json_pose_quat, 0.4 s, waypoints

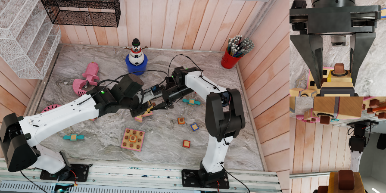R 277 -54 151, -34 87 -35, -91 -40 -11, 42. L 258 -36 198, 37 -56 -75, -90 -40 -15, 30. Camera -91 -30 853, 50 1 -86, 4 -100 2
{"right": {"position": [0.277, -0.054, 0.151], "rotation": [0.348, -0.703, 0.423, 0.454], "gripper": 0.042}, "left": {"position": [0.258, -0.036, 0.198], "rotation": [0.132, 0.768, -0.532, 0.331], "gripper": 0.030}}

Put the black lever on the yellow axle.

{"right": {"position": [0.280, -0.055, 0.152], "rotation": [0.358, -0.703, 0.420, 0.449], "gripper": 0.030}, "left": {"rotation": [0.132, 0.768, -0.532, 0.332], "gripper": 0.019}}
